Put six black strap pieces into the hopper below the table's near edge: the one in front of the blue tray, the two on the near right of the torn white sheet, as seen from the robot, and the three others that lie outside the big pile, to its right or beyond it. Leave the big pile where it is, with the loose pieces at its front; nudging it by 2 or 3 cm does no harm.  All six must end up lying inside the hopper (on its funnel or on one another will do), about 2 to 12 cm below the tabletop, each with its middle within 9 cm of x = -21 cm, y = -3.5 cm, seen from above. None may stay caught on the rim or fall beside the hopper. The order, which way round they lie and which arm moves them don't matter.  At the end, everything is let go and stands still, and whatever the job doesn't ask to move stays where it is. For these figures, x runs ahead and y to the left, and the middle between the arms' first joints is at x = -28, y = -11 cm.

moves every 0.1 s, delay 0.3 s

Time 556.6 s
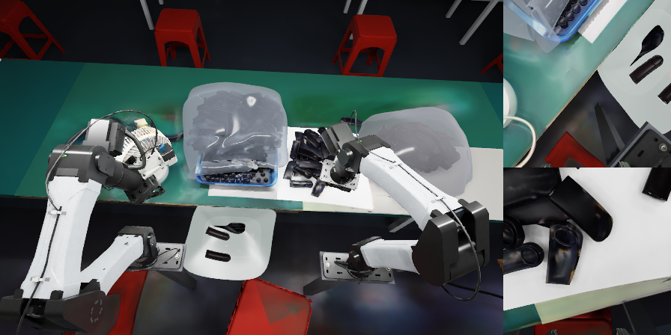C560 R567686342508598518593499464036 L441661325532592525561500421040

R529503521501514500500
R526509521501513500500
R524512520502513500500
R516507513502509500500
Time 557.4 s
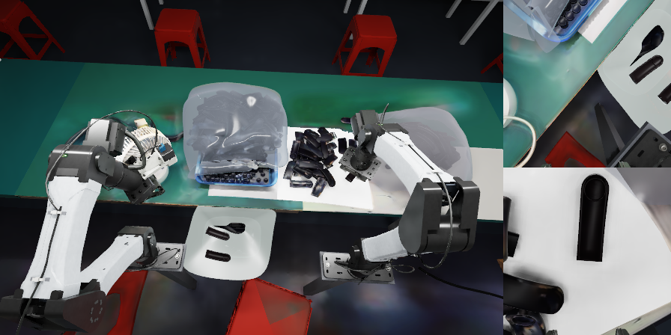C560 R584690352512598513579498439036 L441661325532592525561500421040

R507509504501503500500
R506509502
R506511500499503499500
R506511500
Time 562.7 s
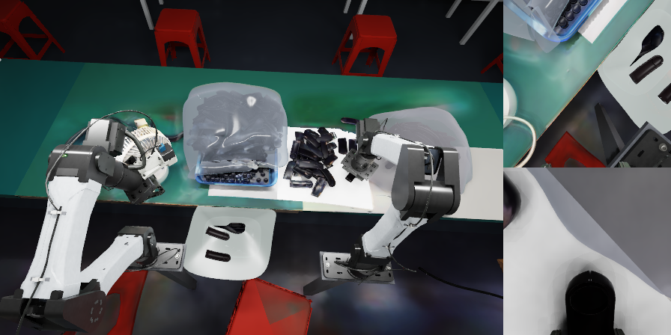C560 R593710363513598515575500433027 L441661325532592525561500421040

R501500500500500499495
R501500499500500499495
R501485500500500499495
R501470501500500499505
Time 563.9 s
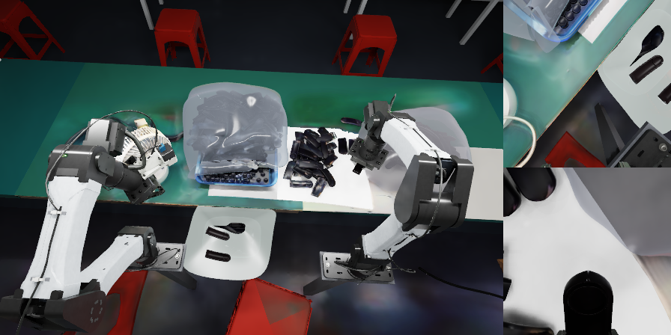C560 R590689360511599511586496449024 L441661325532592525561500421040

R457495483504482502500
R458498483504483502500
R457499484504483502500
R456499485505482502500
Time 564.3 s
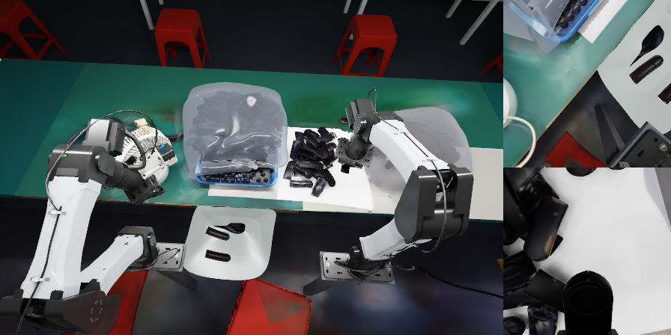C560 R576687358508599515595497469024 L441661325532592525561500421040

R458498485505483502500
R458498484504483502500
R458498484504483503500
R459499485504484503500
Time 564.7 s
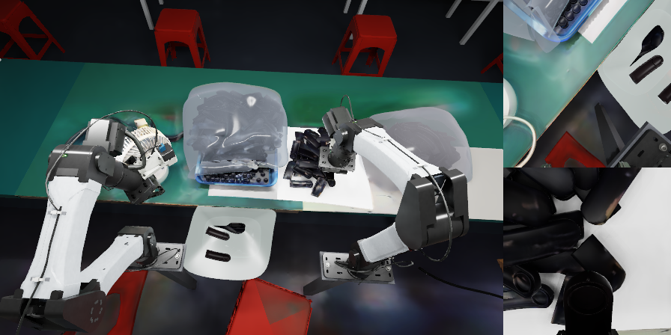C560 R562690353505599516599497489025 L441661325532592525561500421040

R459500483504484503500
R458502482503483503500
R460503482502484502500
R460505482501484502500
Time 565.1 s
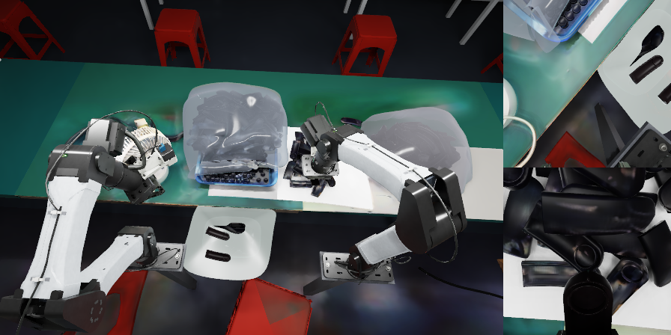C560 R547691349500598518600498510025 L441661325532592525561500421040

R459505481501483502500
R459503482502483502500
R458502481502483503500
R456500481502483503500
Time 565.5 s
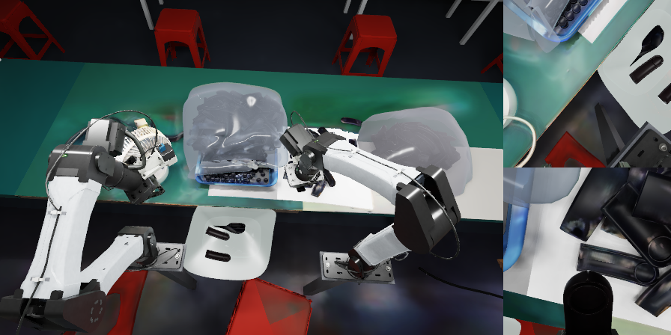C560 R536693344498598518597498525025 L441661325532592525561500421040

R456498482502483504500
R455495482503483505500
R454494480503482506500
R455494478503482505500
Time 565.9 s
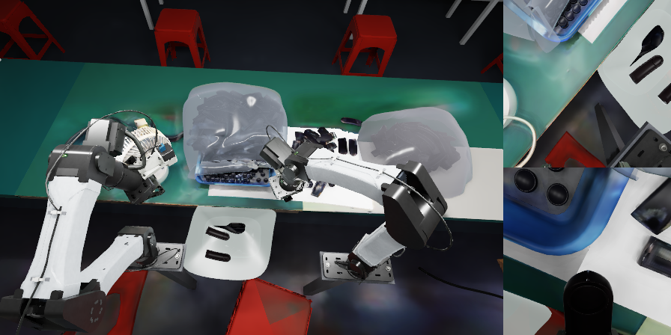C560 R523697336496599515589497545025 L441661325532592525561500421040

R456494476502482505500
R456494474502482505500
R457494474502483506500
R457494472501482506500
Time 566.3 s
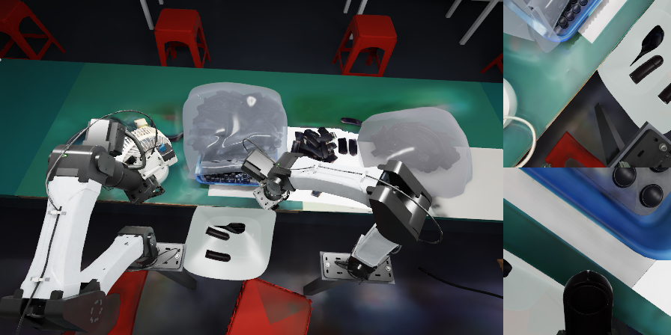C560 R512699329493599515579496561025 L441661325532592525561500421040

R457494471501482505500
R458494471501482506500
R458495470500482506500
R458495469500482505500
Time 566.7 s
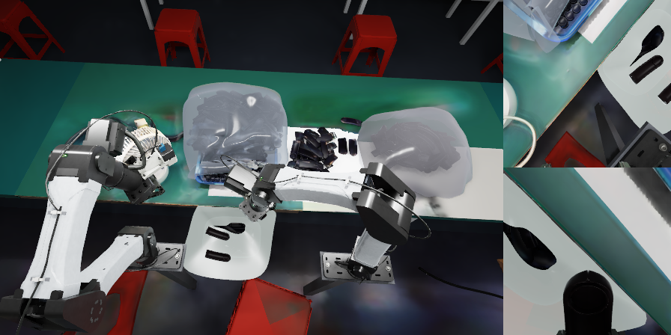C560 R502700322491599513569497573025 L441661325532592525561500421040

R458496469500482505500
R460502470500481505500
R462509471500481505500
R464512473500482505500
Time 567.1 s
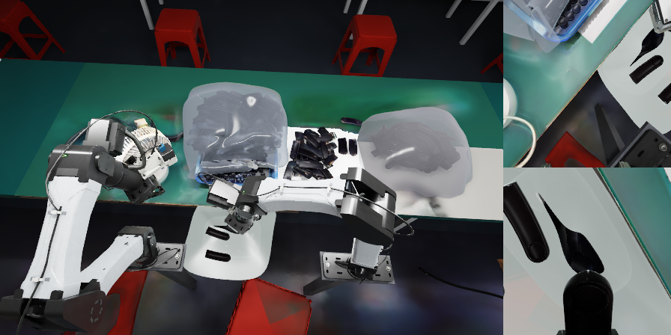C560 R490702313488599511552497585025 L441661325532592525561500421040

R470517477499481505500
R475518482499482505500
R480517486499484504500
R484515486499486503500
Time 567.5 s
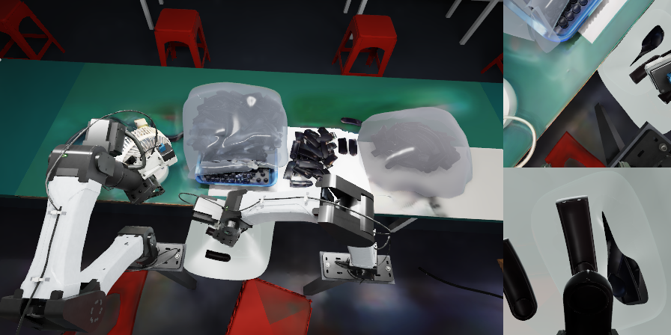C560 R482709307486599509539497592025 L441661325532592525561500421040

R487507487499489504500
R488505489499492504500
R490504491499494504500
R493507491499495503500
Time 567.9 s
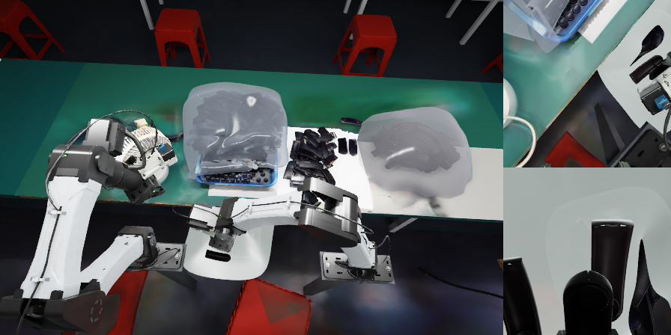C560 R479717305485599507527498596025 L441661325532592525561500421040

R494507491499495502500
R496507491499496502500
R497508491499496502500
R497507490499496502500
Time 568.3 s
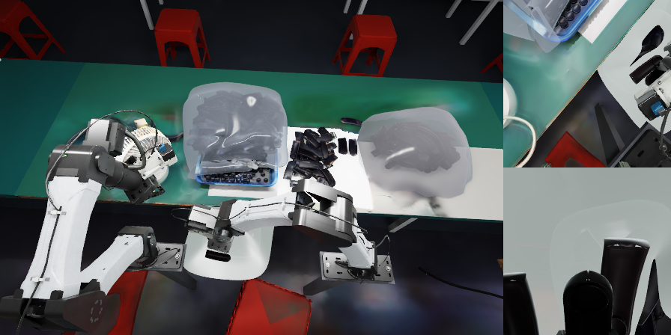C560 R477719305482598507524498597025 L441661325532592525561500421040

R499507490498496501500
R500505490498497501500
R500503490498497501500
R500501490
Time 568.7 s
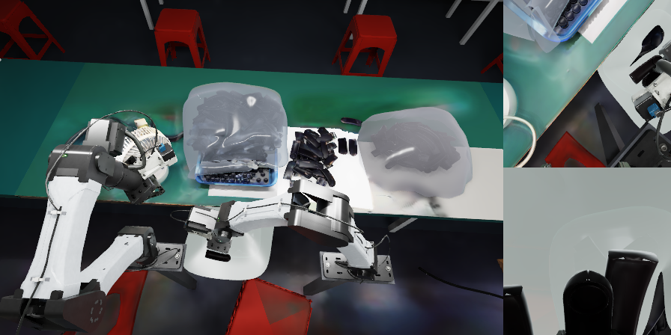C560 R476721306482598507522497598025 L441661325532592525561500421040

R500501490
R500501490
R500501490
R500501491
R501500493
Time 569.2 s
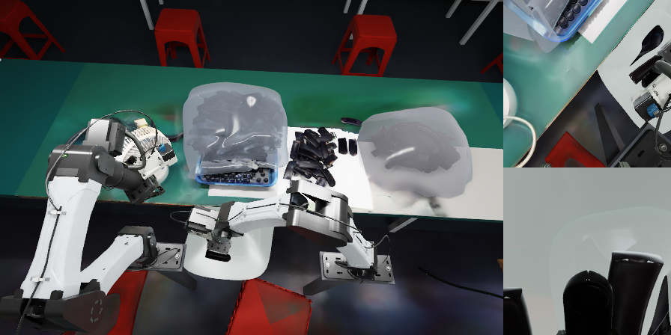C560 R476722305481598506521498598025 L441661325532592525561500421040

R499498497
R498498501
R498497501
R498497502
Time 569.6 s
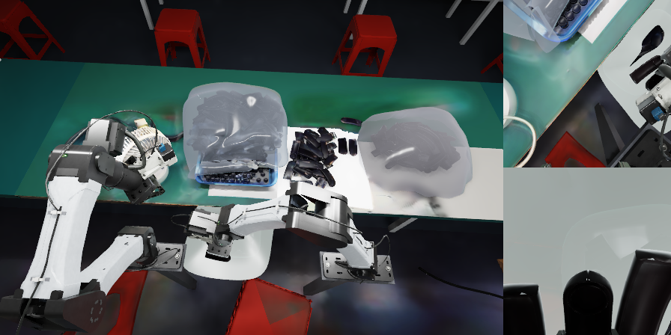C560 R476723303481598504519500598025 L441661325532592525561500421040

R499497502
R499497501
R498498501
R498497501
R499498501
R499498501
R499498501501501500514
R499498501501501500511
R499498501501501500506
R499498500
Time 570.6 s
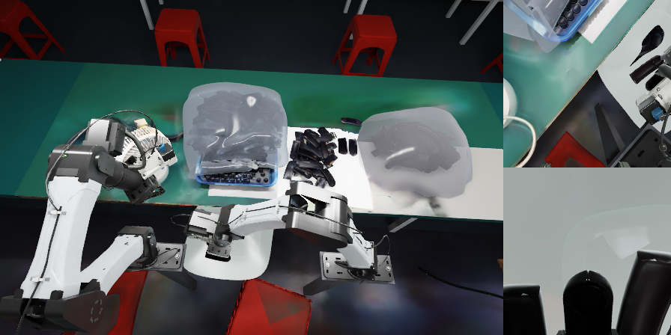C560 R476723303481598504519500598029 L441661325532592525561500421040

R499498500
R499498500
R500482501
R502467501
R504445505501502504500
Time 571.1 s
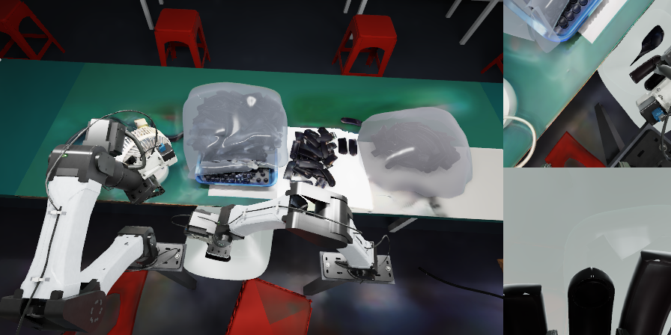C560 R476723302481598504519500598036 L441661325532592525561500421040

R502429509502503509500
R516431517503505509500
R531442524503505508500
R543467528502506504500
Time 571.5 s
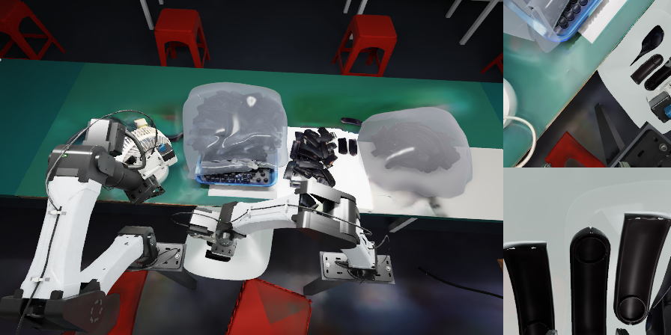C560 R481711302484599504519499598036 L441661325532592525561500421040

R548487527502505500500
R546499524501502498500
R535501517
R534499517501500499500
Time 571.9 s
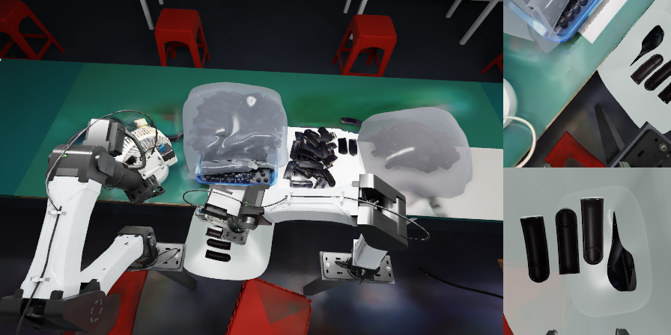C560 R491694308475597508526498597036 L441661325532592525561500421040

R537499517501500500500
R543500520501501500500
R533500516
R532500515500500500500
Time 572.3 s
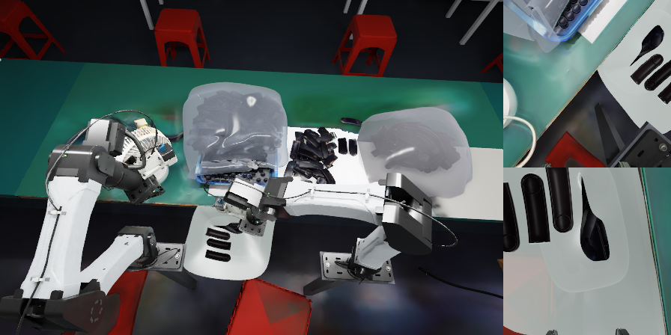C560 R503694313476597510528496596036 L441661325532592525561500421040

R536501515500500500500
R542501517
R533501511
R532502510498498501500
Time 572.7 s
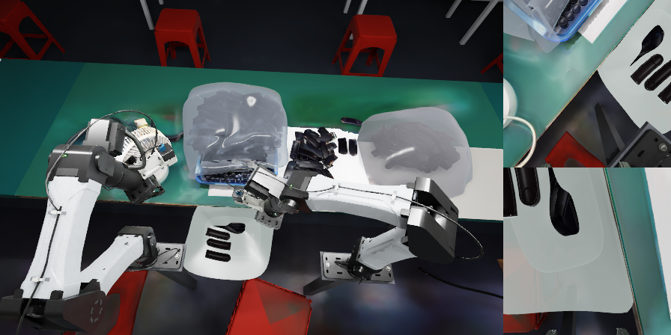C560 R515692320476596515533494594036 L441661325532592525561500421040

R535503511498498501500
R541502514498499501500
R531502509
R530503509498497501500
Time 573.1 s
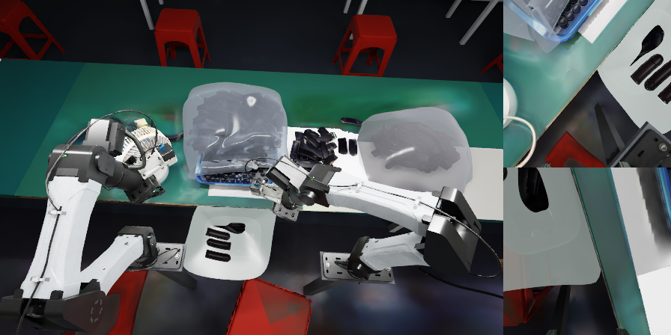C560 R525691325475595516535493593036 L441661325532592525561500421041

R532503511498497501500
R538503514
R528503509499496501500
R526503510499496502500
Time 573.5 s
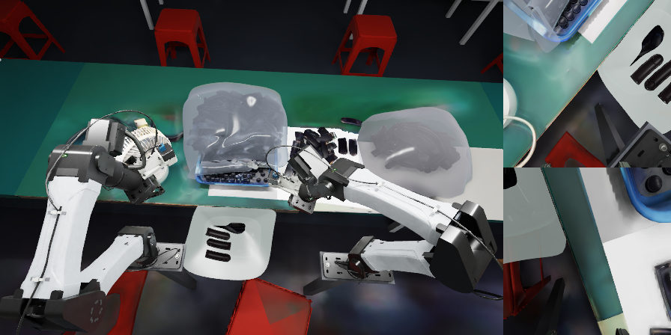C560 R538689331475595518539493592036 L441661325532592525561500421041

R529503513498496502500
R534503517498497502500
R524502512498496503500
R521501516499495503500
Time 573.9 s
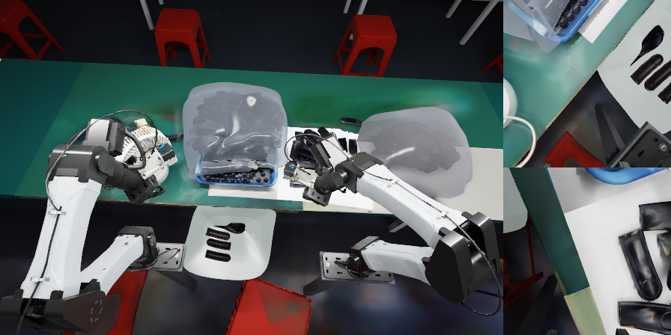C560 R548689336475595520541492591036 L441661325532592525561500421041

R522499521499496504500
R526497528500497504500
R518496523501496504500
R518496524501496504500
